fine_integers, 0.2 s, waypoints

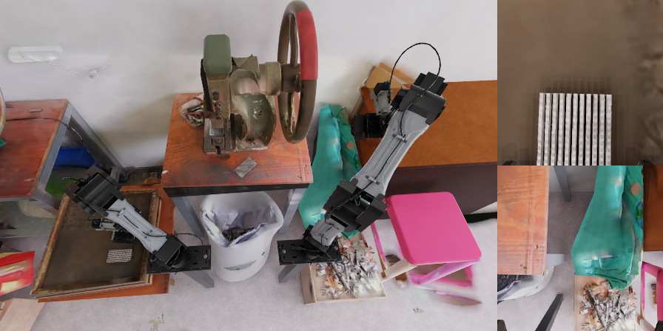R 268 -382 314, 47 0 -88, -1 -100 -1, 92. L 143 481 -118, 0 48 -88, 100 -1 -1, 74. Camera -175 2 919, 50 -3 -87, -6 -100 0
26805,-38208,31374,-30418,255,-7672,9220,14275,48072,-11800,-19478,-19248,-4947,7403

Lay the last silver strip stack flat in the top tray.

26803,-38204,31397,-30417,252,-7685,9220,16526,47814,-5548,-19375,-19261,-4943,7502
